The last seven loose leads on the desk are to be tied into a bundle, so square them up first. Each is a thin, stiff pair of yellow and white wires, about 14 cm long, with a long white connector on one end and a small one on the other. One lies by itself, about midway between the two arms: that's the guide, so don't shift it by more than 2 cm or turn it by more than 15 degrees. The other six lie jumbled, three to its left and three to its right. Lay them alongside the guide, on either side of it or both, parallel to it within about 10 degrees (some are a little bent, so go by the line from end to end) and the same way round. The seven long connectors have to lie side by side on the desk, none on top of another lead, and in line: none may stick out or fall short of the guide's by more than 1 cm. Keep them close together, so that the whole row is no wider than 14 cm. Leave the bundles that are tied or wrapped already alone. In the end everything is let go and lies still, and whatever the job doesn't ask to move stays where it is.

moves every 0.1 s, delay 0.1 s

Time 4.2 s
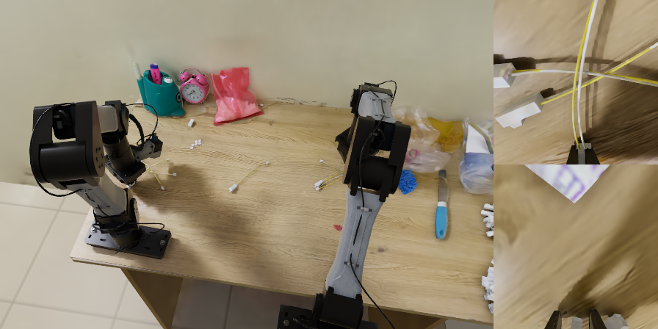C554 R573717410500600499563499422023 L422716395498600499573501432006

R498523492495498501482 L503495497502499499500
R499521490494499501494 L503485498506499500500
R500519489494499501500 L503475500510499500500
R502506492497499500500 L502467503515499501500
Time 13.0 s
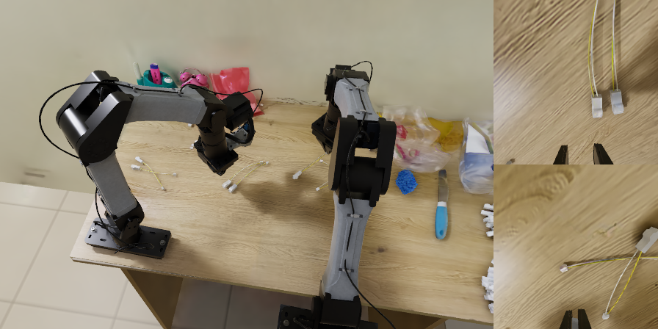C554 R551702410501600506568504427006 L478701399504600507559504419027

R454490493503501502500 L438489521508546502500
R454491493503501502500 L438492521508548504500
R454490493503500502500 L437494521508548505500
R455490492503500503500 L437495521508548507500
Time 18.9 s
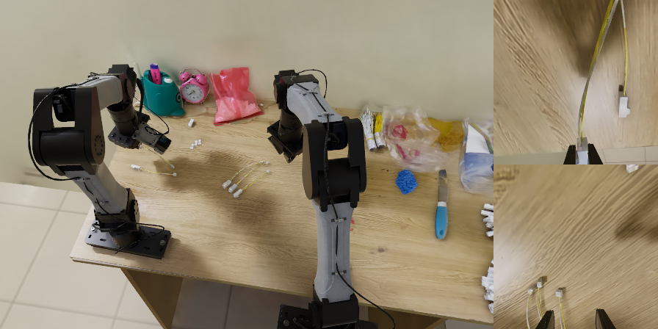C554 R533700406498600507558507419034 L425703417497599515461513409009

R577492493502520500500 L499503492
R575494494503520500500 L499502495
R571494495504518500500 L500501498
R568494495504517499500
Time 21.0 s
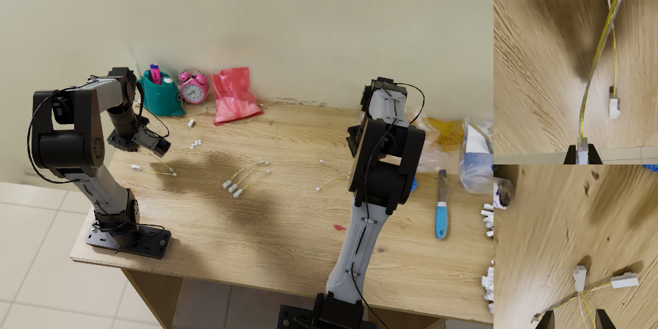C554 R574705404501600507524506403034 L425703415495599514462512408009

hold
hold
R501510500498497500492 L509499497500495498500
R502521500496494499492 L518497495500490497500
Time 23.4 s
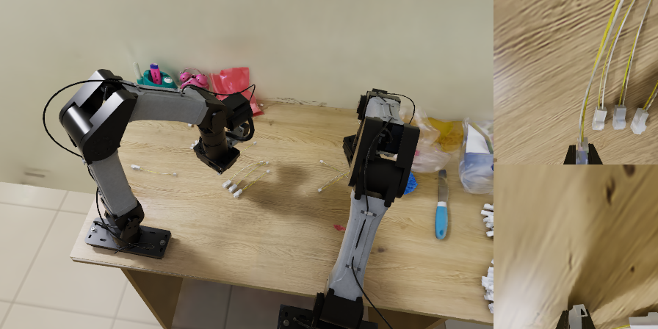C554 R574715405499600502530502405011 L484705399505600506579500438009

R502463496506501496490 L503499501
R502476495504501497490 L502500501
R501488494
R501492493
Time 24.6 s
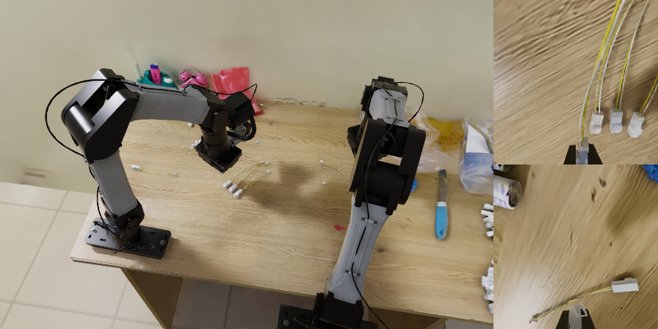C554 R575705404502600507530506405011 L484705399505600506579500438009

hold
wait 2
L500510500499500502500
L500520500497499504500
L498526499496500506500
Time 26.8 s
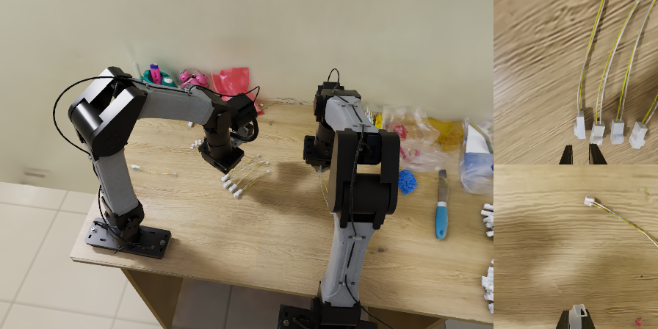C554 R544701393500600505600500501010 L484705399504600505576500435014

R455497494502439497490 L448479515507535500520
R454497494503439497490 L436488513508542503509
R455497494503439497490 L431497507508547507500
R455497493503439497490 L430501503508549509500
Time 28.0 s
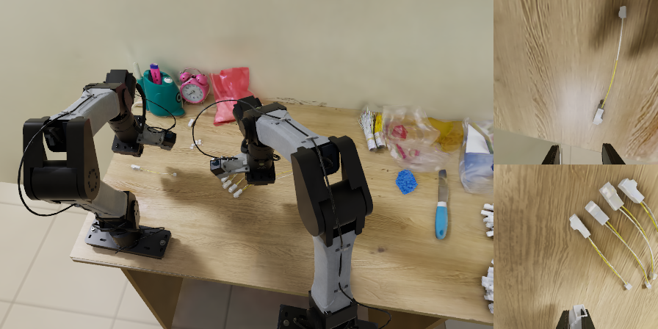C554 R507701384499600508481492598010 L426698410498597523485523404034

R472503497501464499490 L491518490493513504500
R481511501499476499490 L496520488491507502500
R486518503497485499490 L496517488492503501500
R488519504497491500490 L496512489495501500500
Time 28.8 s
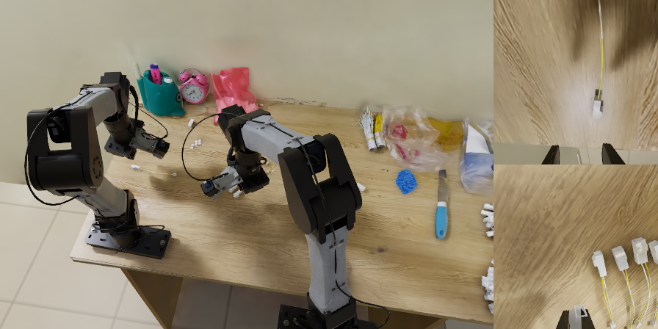C554 R502706383500600505454496589010 L424702409498598518474516405034

R489504504500496502490 L499506491
R489503504500496502490 L499502495
R489503503500496502490 L500500498
R490502504500496502490
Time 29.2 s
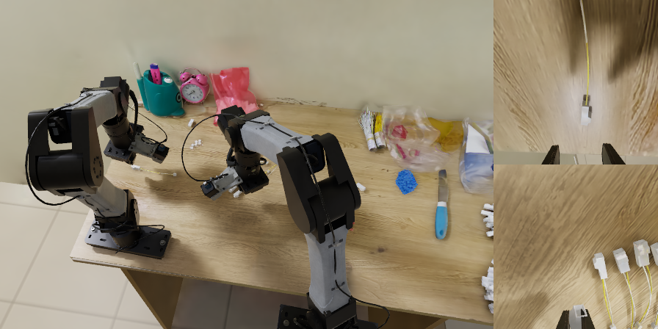C554 R502706383500600505453496588010 L424704408498599516474515405034

R492501503500497502490
R495500502
R497500501
R498500500
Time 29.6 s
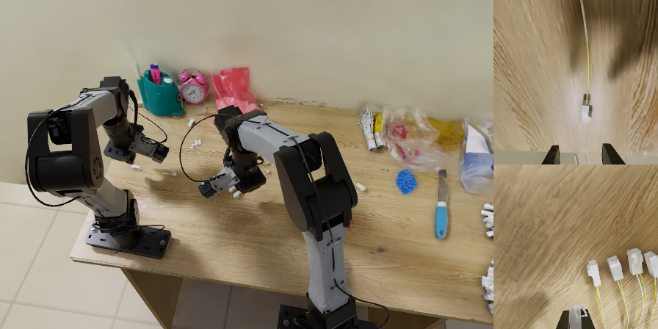C554 R500707384499600505451495587010 L424703408498599516474515405034

hold
hold
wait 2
R498509501499500500490 L500511499495503500500
R496518502497500500490 L500523498490507500500
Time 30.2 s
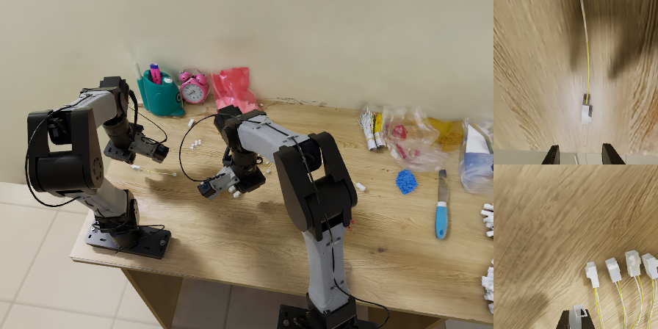C554 R499707384498600505451495587010 L424704408498599516473515405034

R497525500495500499490 L500532497487507500500
R499525498495500499490 L500534498487505500500
R500519498496500499490 L500527498490503500500
R501515498497500499490 L500523497492502500500
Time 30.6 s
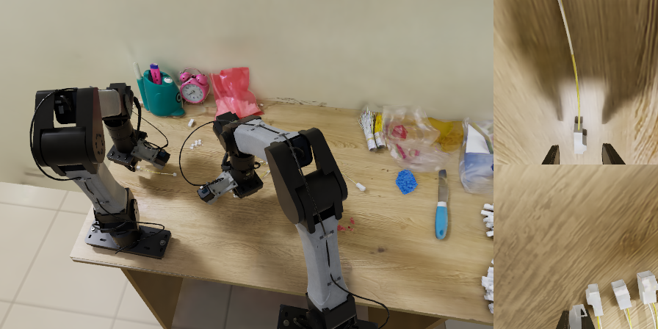C554 R499715384499600500451499587010 L424714407499600502469502405034

R502512498497501499490 L500515498494502500500
R502511498498500499490 L500512497495502500500
R502510497498500499490 L500509497496502500473
R502511496497500498490 L500509497496501500473
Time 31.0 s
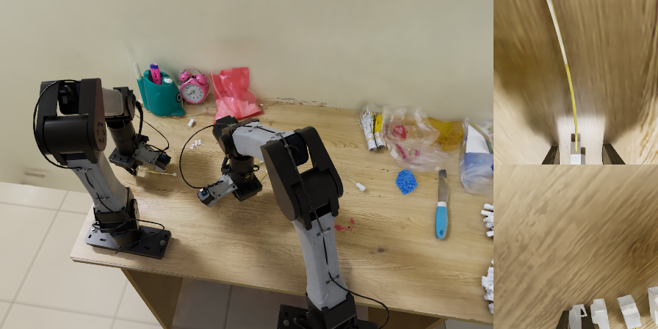C554 R498718384500600499451501587010 L424716408500600501468501405018

R503510495497501498514 L499508496496501500489
R503510495497501498506 L499507495496501500500
R503508495497501498500 L499501498499501501500
R504505493497501498500 L499495500502501501500
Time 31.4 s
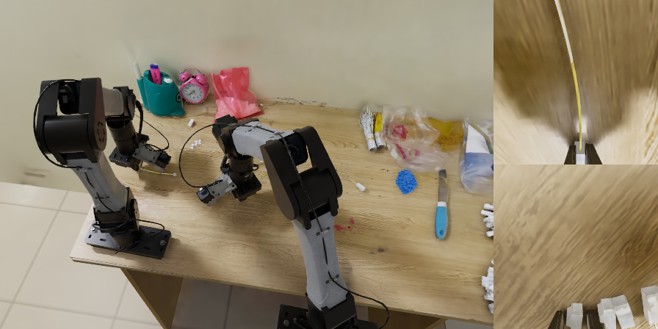C554 R498718385499600499450500587016 L424716408500600501468501405009

R503494495500501500500 L499485501505501501500
R502483497502501501500 L499476502508501501500
R502474497504501502500 L499469503512500502500
R501465499506501503500 L499467504513500502500
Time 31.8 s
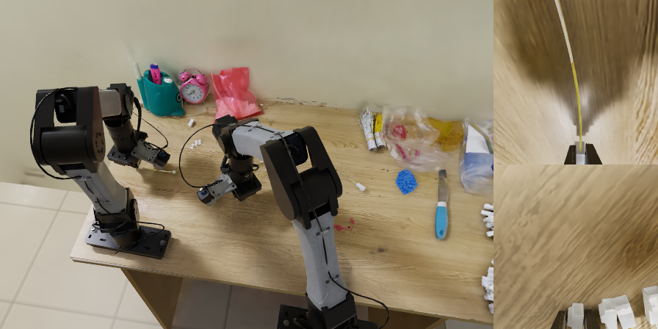C554 R498717385499600500450499587016 L424709408499600509468508406009

R512462499505506503500 L499478503509500501500
R523466499503511502500 L499490502504500501500
R544473501502523501518
R564477504501534501518
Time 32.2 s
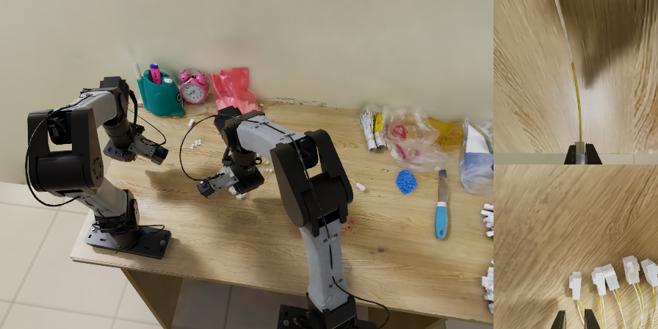C554 R502707386496600505456494590025 L424704408498599517468515407009

R576483502500541501509
R579489499499544500500
R577493497498545500500
R577495496498546500500
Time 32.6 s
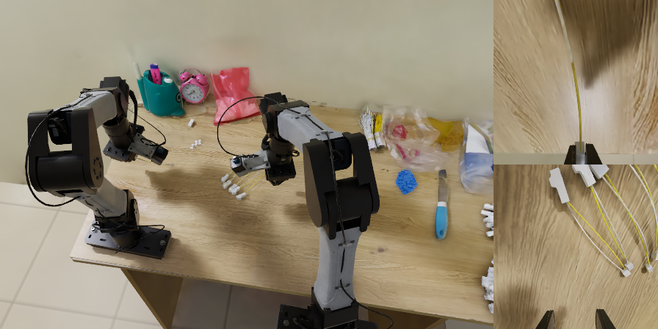C554 R529703391497600507504493600033 L424704408498599517468515407009

R577496495498546500500
R576497495499546500500
R575499496499545500500
R575500498499545500500
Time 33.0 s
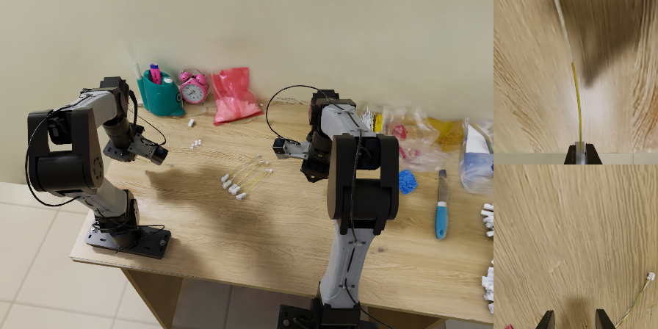C554 R551703391499600507543495590033 L424704408498599516468515406009

R572502501499542500500
R568506502499540500500
R552506500498532500500
R540504498498525499500
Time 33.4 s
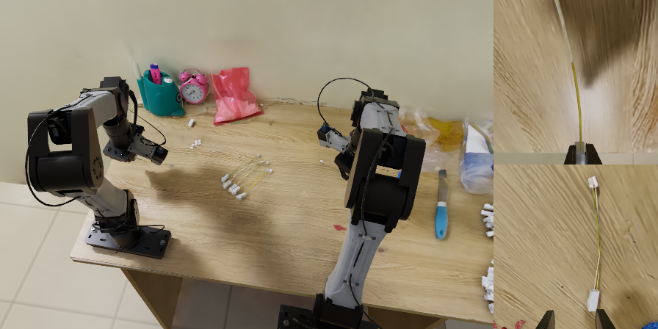C554 R572705393500600507575495566033 L424704408498599516468515406009

R522501497499516499500
R513500496499510499500
R508499495498506499500
R507499495498505499500
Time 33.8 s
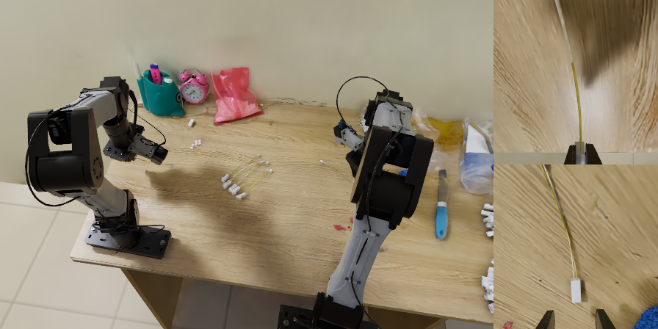C554 R576705394501600507581495558033 L424703408498599517468515407009

R507499495499504499500
R507500494498504499500
R506500495498503499500
R504500497
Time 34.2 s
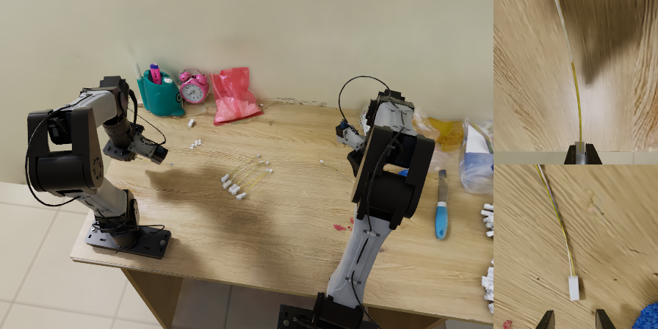C554 R577705393501600506583496556033 L424703408498599517468515407009

R502500499
hold
hold
hold
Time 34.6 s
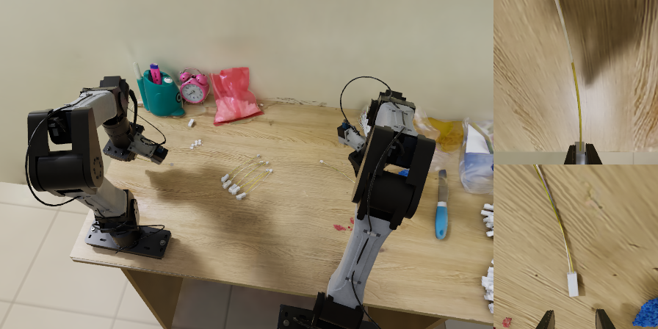C554 R578705392502600505583495555033 L424703408498599517468515407009

hold
R502510498497495499500 L511499499500496498500
R504521495493489498500 L522497499499492497500
R503530495492490499500 L545494498499483494500
R502531496492492500500 L562492498499475492500
R500524498495495501500 L572494495497466491500
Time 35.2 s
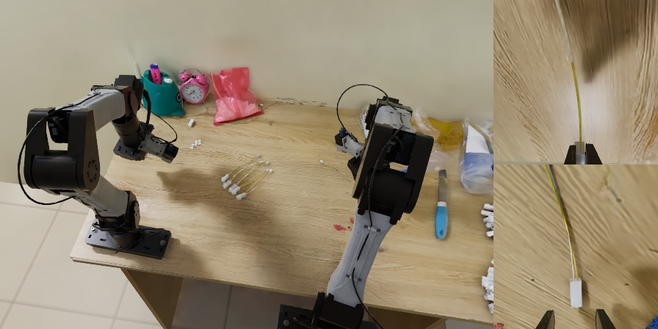C554 R578714390501600495580502560033 L440702408502599515476515404009

R500518500497496501500 L573496493495458490500
R500513501499497501500 L572501492494452491500
R500512501499497500500 L572503491494449492500
R500512501499497501500 L568507489493448493500
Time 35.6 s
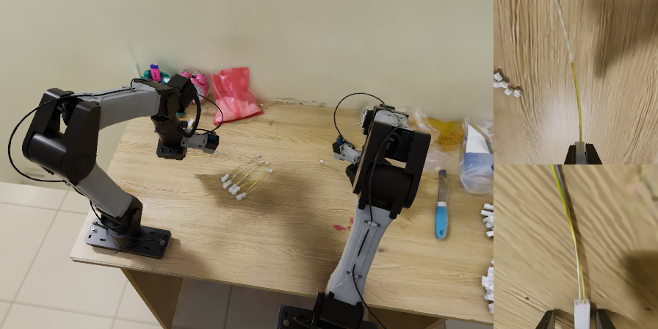C554 R578717390501600494580503561033 L465702405504599509512509401009

R499514499498497501500 L565508490494447494500
R498517497497497501500 L550507493495454495500
R497520495496497502500 L538506494497462496500
R497520495496497502473 L520503497498474497500
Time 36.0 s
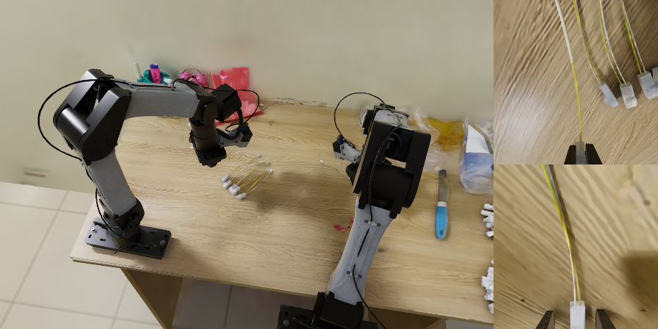C554 R579717390501600494579502561033 L480704403504600507546504411009

R497520494496497502473 L511501499499484497500
R493520491495497503488 L505500500500491498500
R493519490494497504500 L505500500500496498500
R493519490495497504500 L505500500
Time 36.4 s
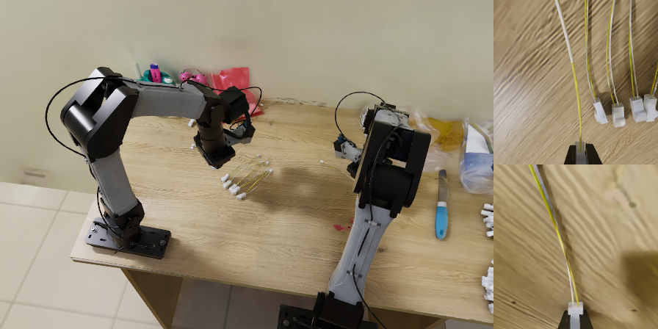C554 R580717391503600495579501561008 L481705402504600506557503418009

R493519491495497503500 L505500500
R493517491495497503500 L503500500
R493515492496497503500 L502500499
R495504495499497502500
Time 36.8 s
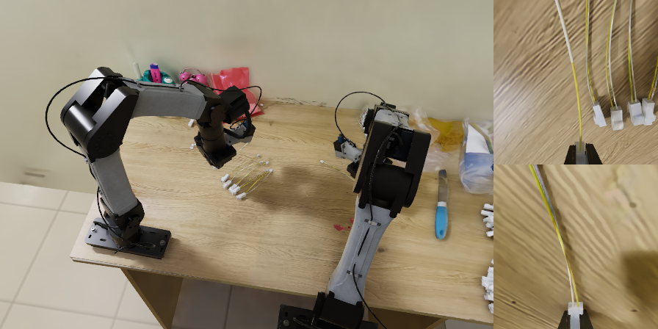C554 R580717391503600495579501561008 L482704402505600507558502419009

R495493497501497501500
R496484497503497500500
R496474498505497499500
R496463499507497498500
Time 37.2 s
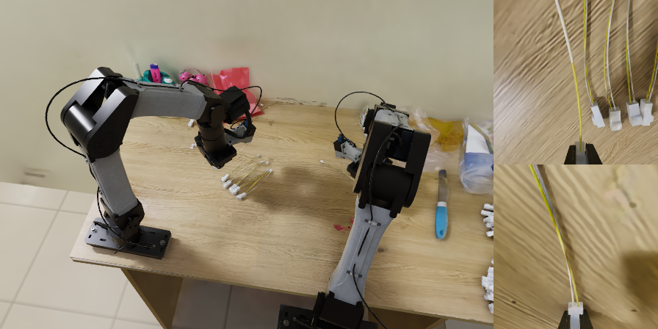C554 R580715392503600497579499561008 L482704402505600507558502418009

R496456499509497498500
R496467498507497499500
R496481498504497500500
R495492496501497501500
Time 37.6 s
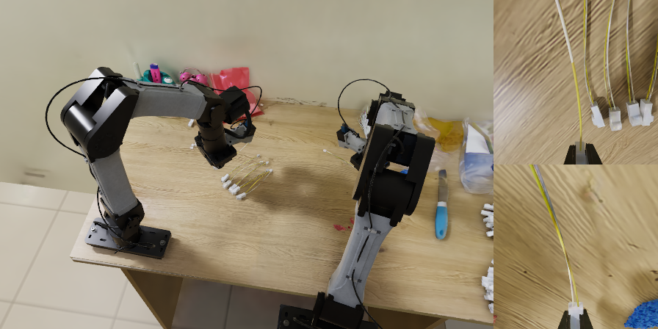C554 R580706392505600502579494561008 L482704402505600507558502418009

R495494497
R496494497502497501500
R496494498502497500500
R495495497
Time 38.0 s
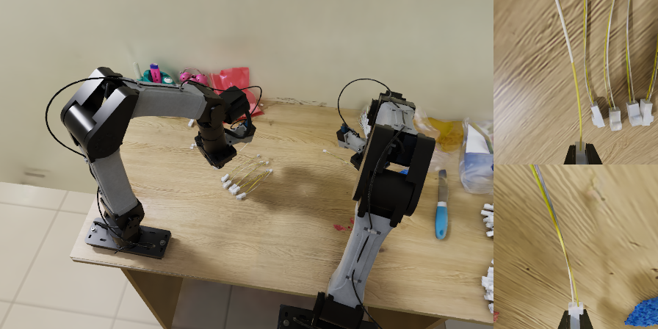C554 R580706392505600502578494562008 L482704402505600507558502418009

R496496497
R496499498
R497501500
R498501500
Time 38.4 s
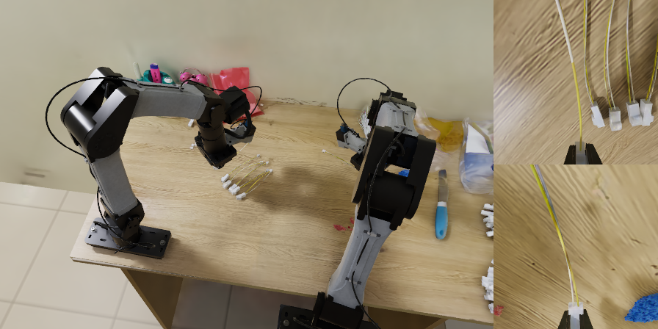C554 R579705391505600503578495563008 L482704402505600507558502418009

hold
hold
hold
hold
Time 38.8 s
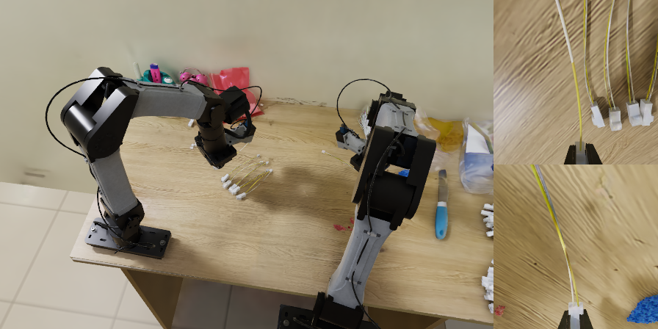C554 R579705391505600503578495563008 L482704402505600507558502418009

L498509501499500503500
L496518502499501506500
L496524501497501507500
L495524501497501507500
L495520500498501506500
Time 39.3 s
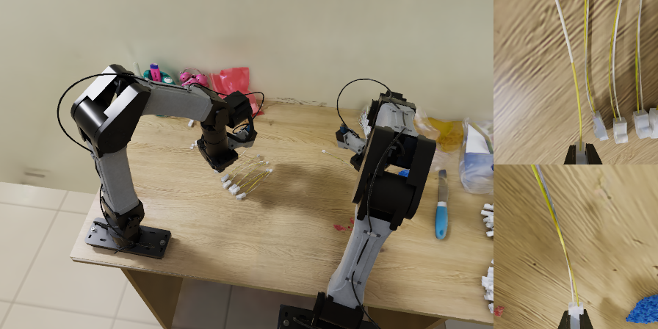C554 R579705391505600503578495563008 L483711402501600503558502418009

L496516500498501505500
R494494499500505501500 L495513500499501505500
R487488499501510501500 L495511500499501504500
R472487497502519502500 L496509501499501503500
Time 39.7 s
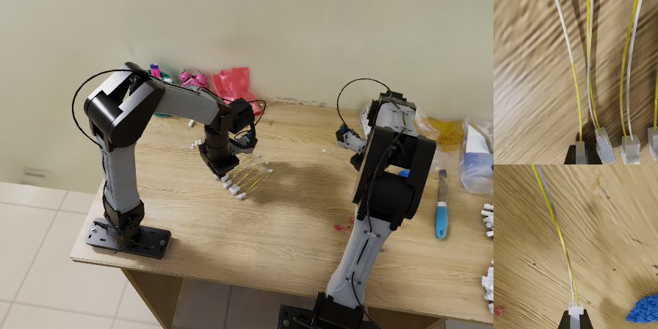C554 R579704391505600504579494561008 L482715402498600500558501418009

R459489496503527503500 L495508500499501504500
R451494493502533505500 L495508500499501504507
R450497491501537506500 L494507499499501504507
R451499492501539506500 L494505499500501503505
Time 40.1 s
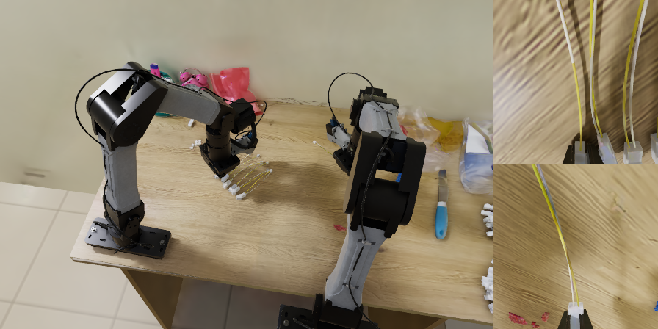C554 R564700389503600506591495540008 L482715403497600501557503418015

R452500493502540506500 L495503498
R452500494502540505500 L496493499501501500500
R453500494502540506500 L497484500503501498500
R453500494502540506500 L498474500505501496500
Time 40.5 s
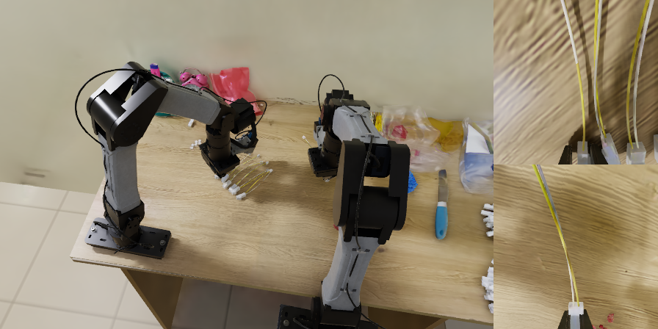C554 R547700386501600507600499508008 L482715403497600501557503418015

R453501494501540506500 L499466501507501494500
R453502494500539506500 L492451503508496494500
R453502494500539506500 L484438505507491495500
R454502494500540506500 L472428514511480492535
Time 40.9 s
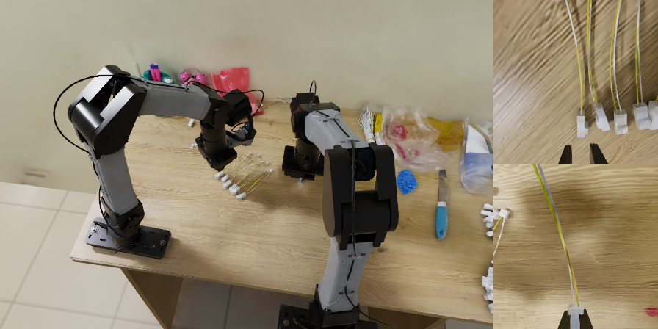C554 R530700384498600508597504475008 L480702401501600504558503419015

R454502494500540506500 L465424523516471488535
R454502494499540506500 L455431524517464488516
R454503494499540506500 L451439522517460489500
R456503495498539506500 L451451521516460489500
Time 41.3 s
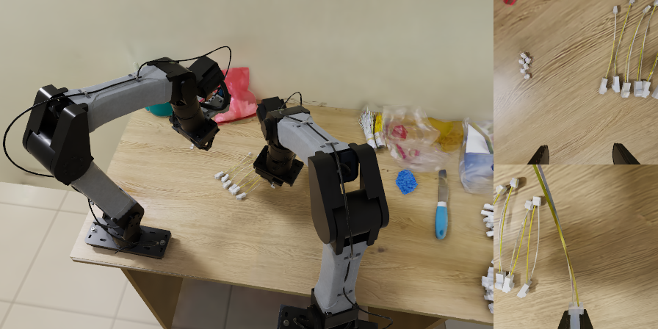C554 R513700381495599509583509445008 L468679407510597522581504442050

R458504498498537506500 L451459519515461490500
R467505502498531504500 L460470514512468492500
R474507505498526503500 L469479510509475495500
R485514507497518500500 L480487506505484498500
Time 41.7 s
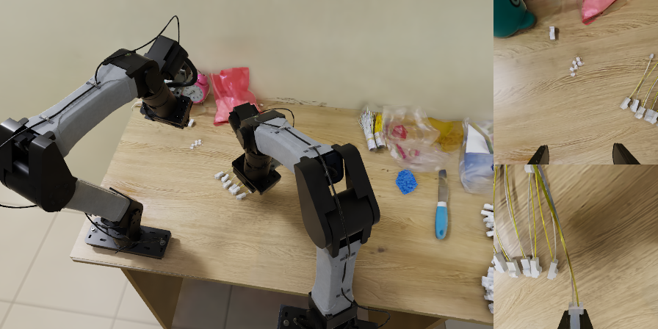C554 R502700378493599509563512423008 L456669411510592538596501473050

R492519508496511498500 L487492504503490499500
R496519508497507497500 L490494502503494500500
R496514508498504498500 L491494502503496500500
R496508508500503498500 L492494502503496501500
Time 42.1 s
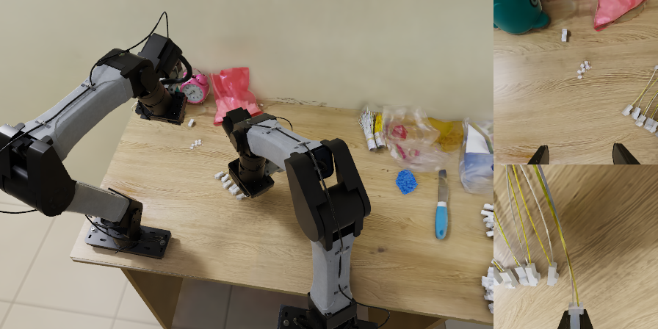C554 R500705379494600506556508418008 L455669412509592539598500478050

R497507507 L492494501502496501500
R497506507 L494495501502497501500
R498506506 L495496501
R498506506 L497498501
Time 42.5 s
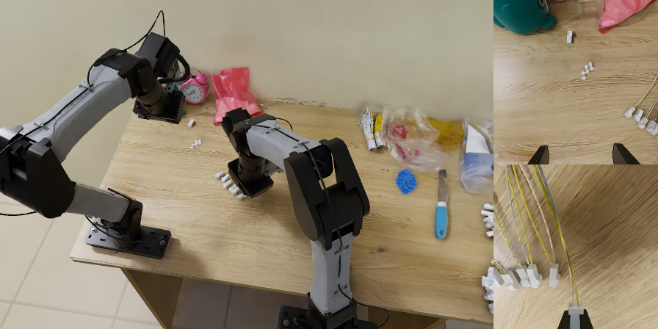C554 R500705379494600506556509417008 L453668412507591541598501481050

R498506506 L499499500
R498504506
R500501505
R500499504
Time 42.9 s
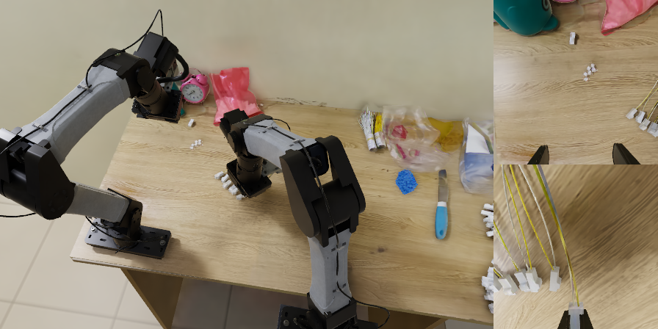C554 R499706380495600506555507417008 L453667412507591542598501482050

R501500502
hold
hold
hold
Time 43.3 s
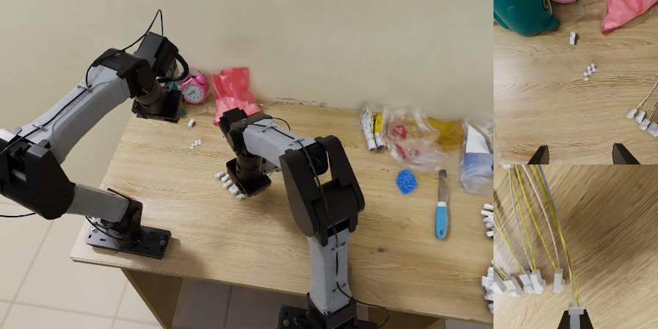C554 R500706380496600506555508417008 L453667412507591542598501482050

hold
R500509500498501500500
R500518501496502499500
R500524500495502498500
R500525499495501498500
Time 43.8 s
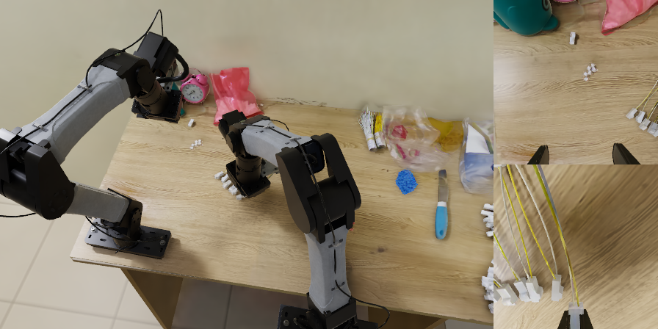C554 R500712380498600502554503416008 L453667412507591542598501482050

R500519499496501499500
R500515499497501499500
R501511499497500499500
R500510499
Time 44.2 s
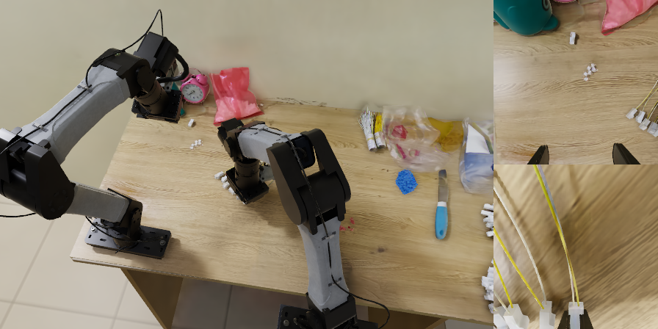C554 R500717380500600499554499416008 L453667412507591542598501482050

R500508499
R501509497498500500500
R502509496497500499507
R502509496497500499507
